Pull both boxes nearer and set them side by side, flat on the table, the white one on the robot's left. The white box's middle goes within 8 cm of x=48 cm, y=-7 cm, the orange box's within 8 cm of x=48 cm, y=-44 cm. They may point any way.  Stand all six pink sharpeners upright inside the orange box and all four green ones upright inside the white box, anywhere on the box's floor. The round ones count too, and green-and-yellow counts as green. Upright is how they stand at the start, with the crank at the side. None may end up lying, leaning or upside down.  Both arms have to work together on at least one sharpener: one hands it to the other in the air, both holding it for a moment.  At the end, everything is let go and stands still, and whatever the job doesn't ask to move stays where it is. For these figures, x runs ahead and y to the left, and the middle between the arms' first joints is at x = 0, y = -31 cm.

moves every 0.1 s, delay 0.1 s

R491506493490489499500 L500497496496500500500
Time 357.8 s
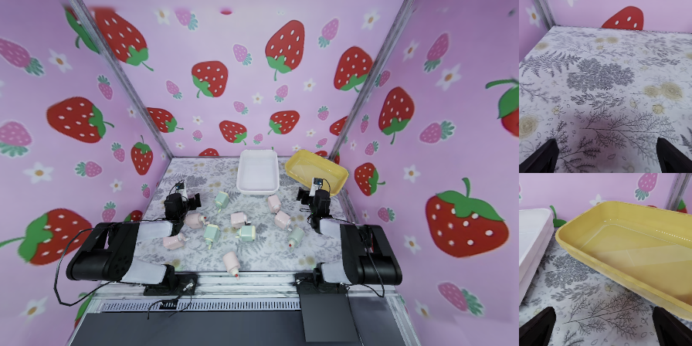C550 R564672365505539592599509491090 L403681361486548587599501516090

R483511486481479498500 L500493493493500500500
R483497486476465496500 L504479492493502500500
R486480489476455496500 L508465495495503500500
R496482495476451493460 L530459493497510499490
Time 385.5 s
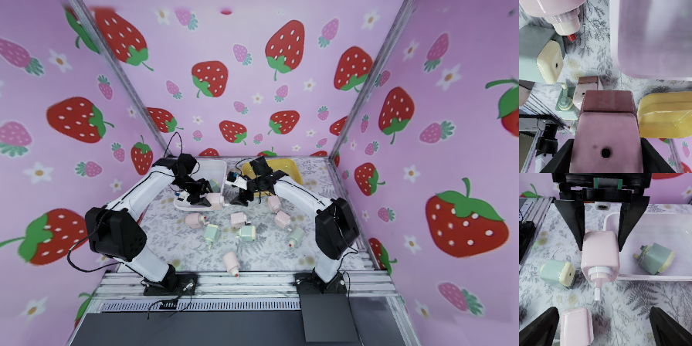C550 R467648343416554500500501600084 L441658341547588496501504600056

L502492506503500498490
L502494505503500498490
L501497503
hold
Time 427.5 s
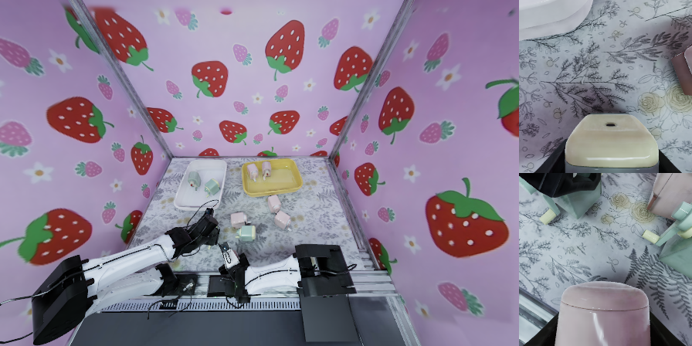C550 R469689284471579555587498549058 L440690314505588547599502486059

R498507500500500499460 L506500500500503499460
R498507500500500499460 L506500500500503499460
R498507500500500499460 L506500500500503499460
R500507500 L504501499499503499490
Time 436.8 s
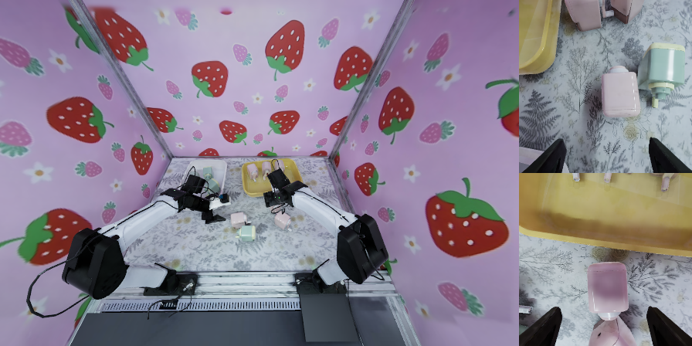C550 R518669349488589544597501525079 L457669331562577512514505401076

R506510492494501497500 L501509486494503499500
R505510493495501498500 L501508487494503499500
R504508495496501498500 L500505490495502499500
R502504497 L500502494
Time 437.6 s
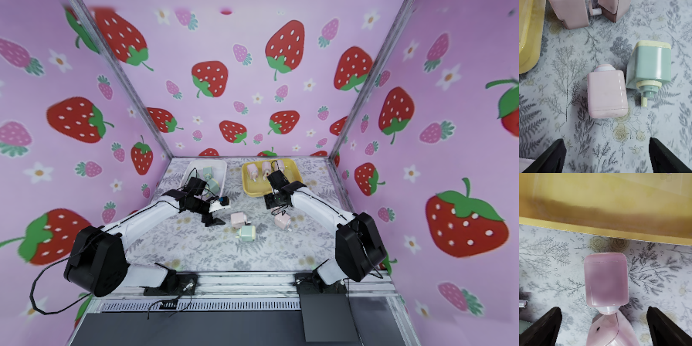C550 R519672347490592539597500524079 L457672328564577506510499401076

hold
R496508508502494502500
R492517516504488503500
R492535523504489503500
R491548526503492502500
R493544520501495501500
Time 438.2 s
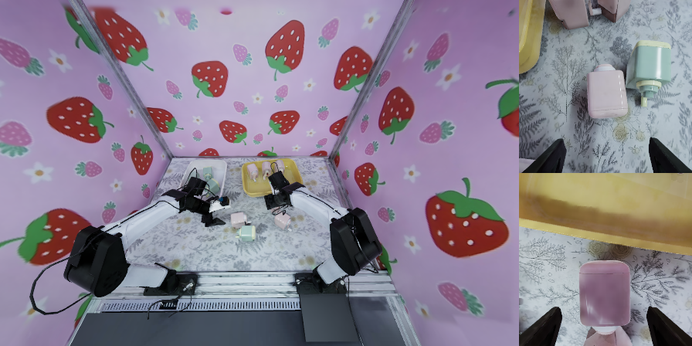C550 R519679350488592538596500529079 L457672327564577506510499401076

R494533514501496501500
R496514508502497501500
R498504505502498501500
R498500503502498501460
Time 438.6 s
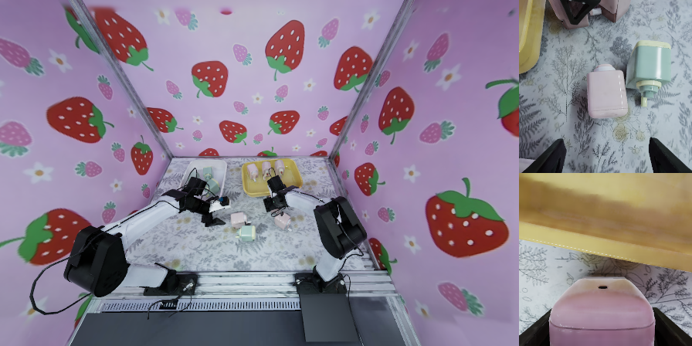C550 R518691353488593535595500530079 L457672327564577506510499401076

R499501502501498501460
R499501502501498501460
R499501502501498500460
R499501502501498500460
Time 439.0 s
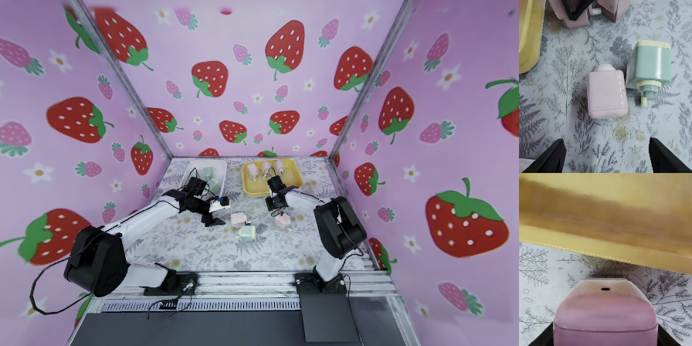C550 R518690353488593535595501531056 L457672327564577506510499401076

R499501502501498500460
R500501500
R501502498499499500490
R503491493497499499490
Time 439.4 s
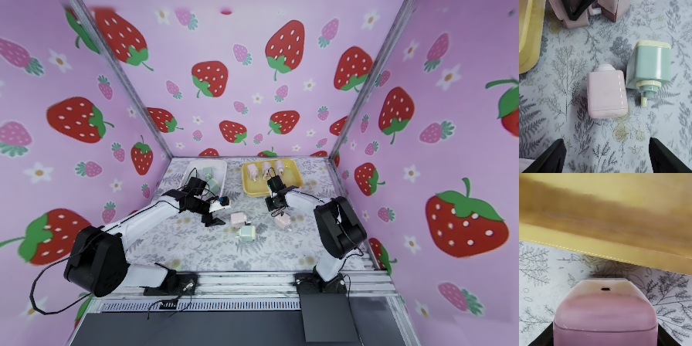C550 R518690353488593535595500532056 L457672327564577506510499401076

R505479488495498498490
R507451485492494497490
R507423484491491497490
R502400510497484501490
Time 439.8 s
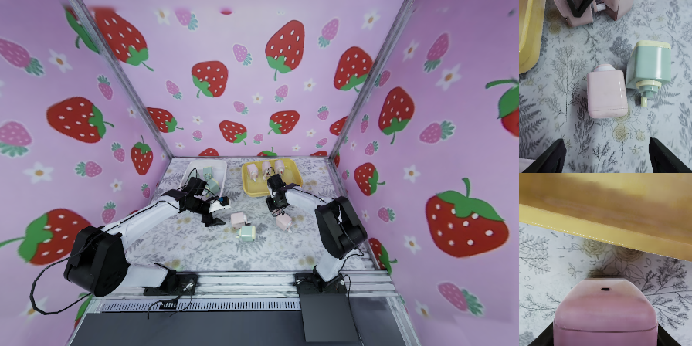C550 R519687351489595528594500534056 L457672327564577506510499401076

R498392529501479504490
R500422542503476504490
R501460544501475502490
R502497537497474500490
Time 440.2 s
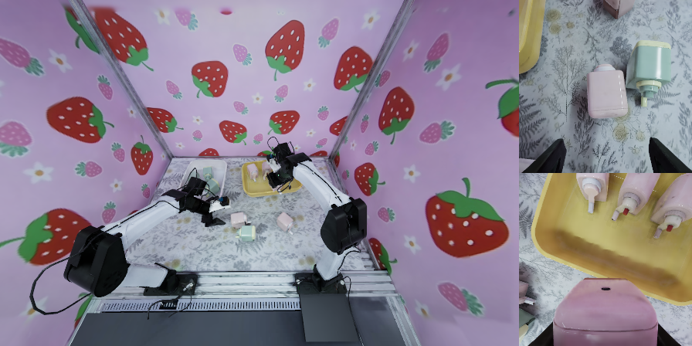C550 R518654367479591535587501549056 L457672327564577506510499401076

R502507535496474500490
R501506538500477501490
R500503542504480502490
R499501530505488502490
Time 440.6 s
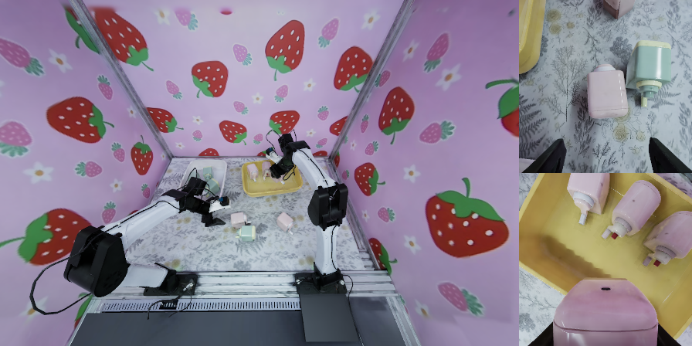C550 R521659383474593527576502565056 L457672328564577506510499401076

R498502519503494501490
R497497505501497501490
R495490503502498502490
R495488501502498502490
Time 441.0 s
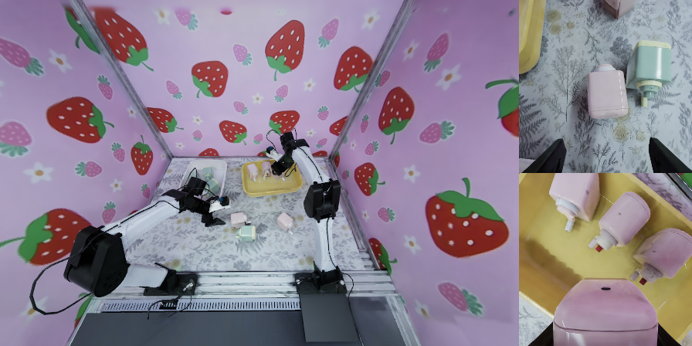C550 R523663390473593527572500569056 L457672328564577506510499401076

R495488499502498502490
R495488499502499503490
R495489499502499503490
R496490499502499502490
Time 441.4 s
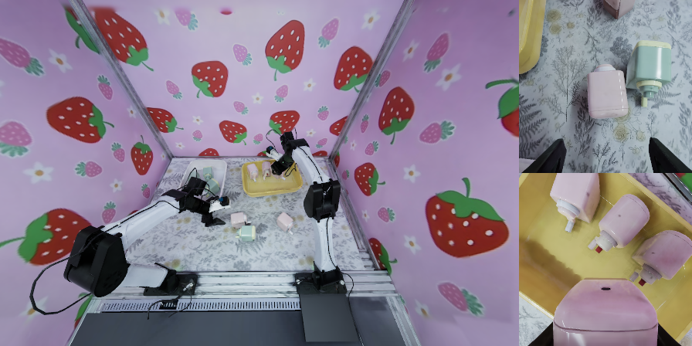C550 R522663390473592527571500570056 L457672328564577506510499401076

R496490500
R497490500
R498491500
R498494499
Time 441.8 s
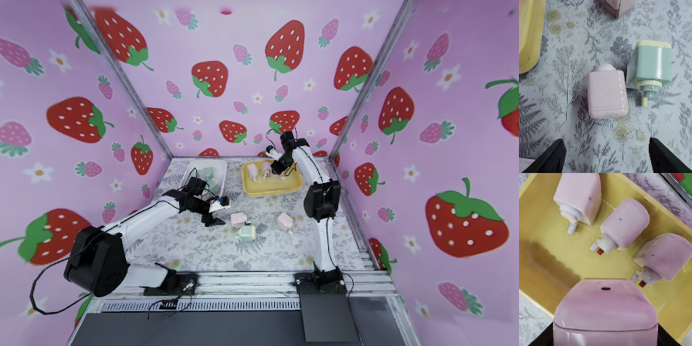C550 R522662390472592528571501570056 L457672328564577506510499401076

R499495498
R499495499
R499495499
R499495499
R499495499
R499496499
R500497500
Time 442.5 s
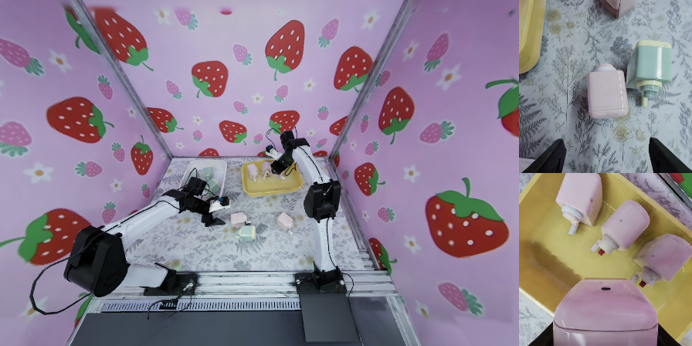C550 R522661390471592528571500570056 L457672328564577506510499401076

hold
R501502500
R501503500
R501503501
R501503500
R501503500
R500502500
R499506510505500501490 L508499512505491499500
R499510519511500503490 L516499524510482497500
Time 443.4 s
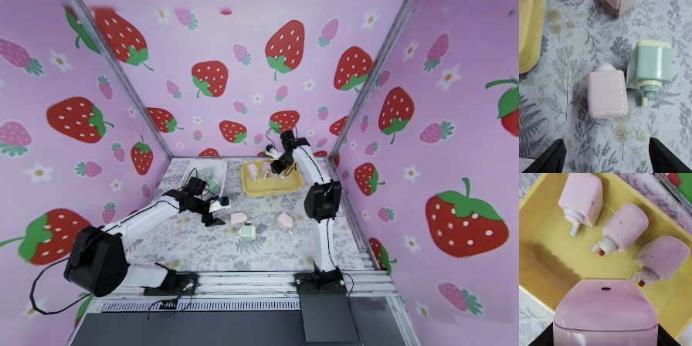C550 R521660390471591529571500570056 L457672328563577507511499401076

R499538519510500503490 L529520523508484497500
R499560518509500503490 L539535520506489497500
R501571510503500501490 L533538513502494499500
R502573503499500500490 L523536506499497501500
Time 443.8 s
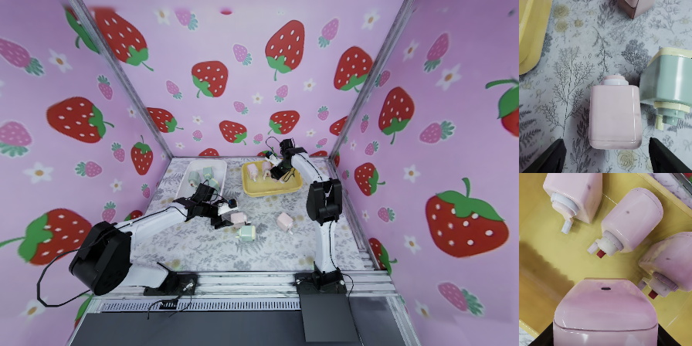C550 R521674390470591530570499571056 L465682329562577514520502402076

R502549504499500500490 L510516504500498500500
R502538503498500500490 L505503505
R503528502497501500490 L503498504502499499460
R503523500497501500490 L502499502501499499460
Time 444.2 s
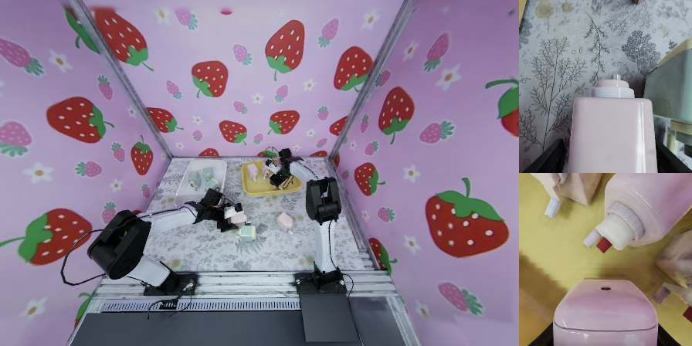C550 R521685389471591530570499571056 L468689329561579512521499402068

R503522499496501500514 L501499501500499500460
R503522498496500500513 L500500499499499501460
R504516493494500499512 L497490494497499502460
R506511487493500499500 L495479490494499503460
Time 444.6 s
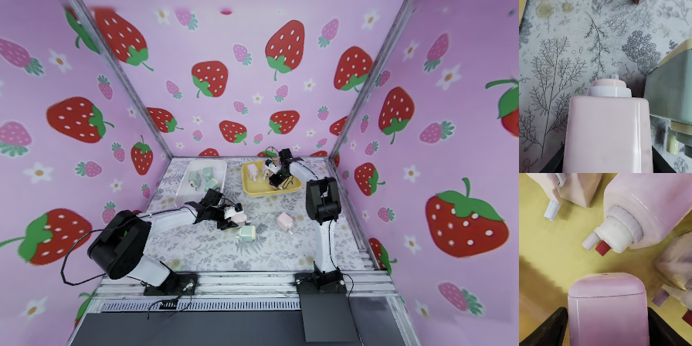C550 R521685390470590531570499571068 L468689329561579513521499402057

R513488480493500499500 L493451490492499505490
R519465474493500499500 L494423494492498504490
R522452468495501499500 L508400524499496500490
R520445467 L517393547503495497490
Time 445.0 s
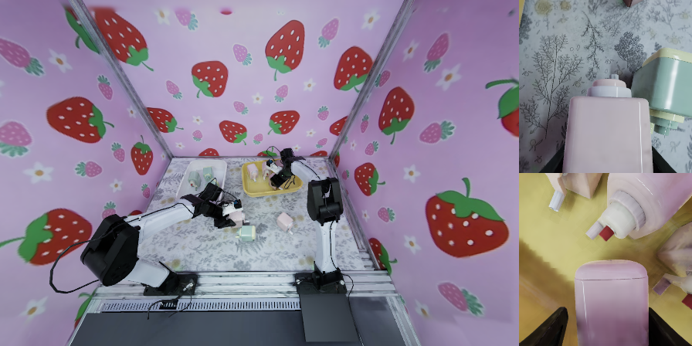C550 R524682386471592527570501571068 L467677328556582507522494403057

R514452455501503499512 L523423560504494497490
R510467441501505498512 L525458564502493498490
R511489423498505498506 L520492558497493501490
R509498421498506498500 L518501557496492501490
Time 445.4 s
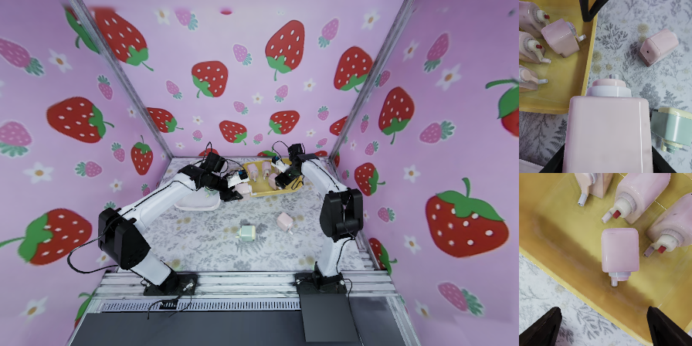C550 R528664372471590531571499570079 L477653349559579517526500404057

R508505421499505498500 L519494560499492500490
R508507422499506498500 L520486562502492498490
R507516427500505499500 L524492562504494496490
R506524431500504500500 L526503558504496496490
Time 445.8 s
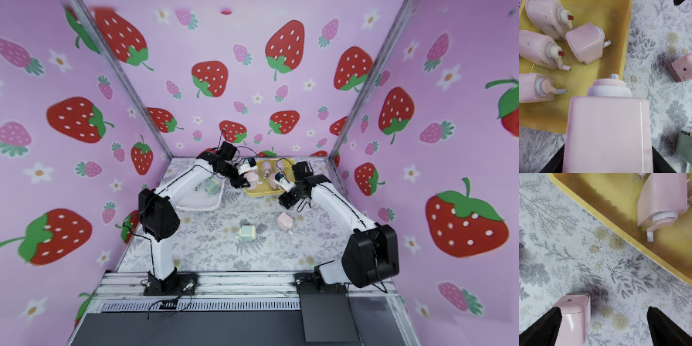C550 R530664344471591531573499569079 L484656368557580518532499405057

R505528449498503499500 L521511541502498496490
R503526466496501499500 L516511526502500496490
R502516488497502499500 L508500511501501497490
R502511496498502498500 L506485508504501496490
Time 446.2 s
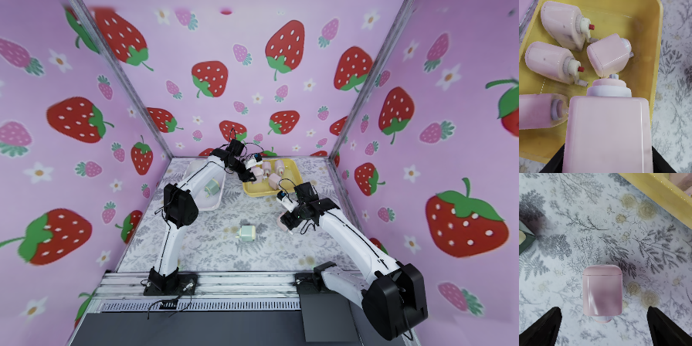C550 R531670326471591530572500569079 L490664380556580519534498406057

R501506499 L506479507505501495490
R501505499 L505481505505501495490
R502506499 L505482505504501495490
R503506499499502498500 L505482505504501495490
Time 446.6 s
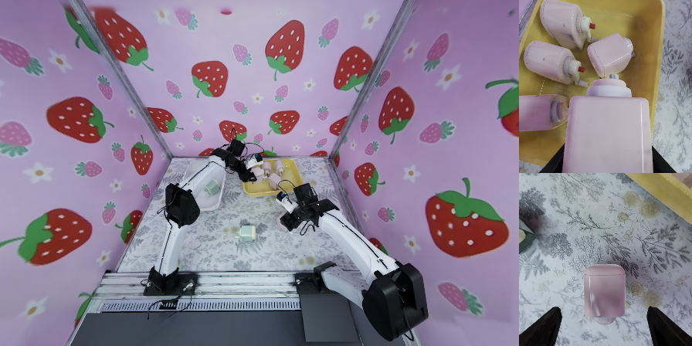C550 R531671326470591530572500569079 L490664381556580519534498406057

R503506498 L505482505504501495490
R503505498 L504485504504500496490
R501503499 L502489503503500497490
L501492502
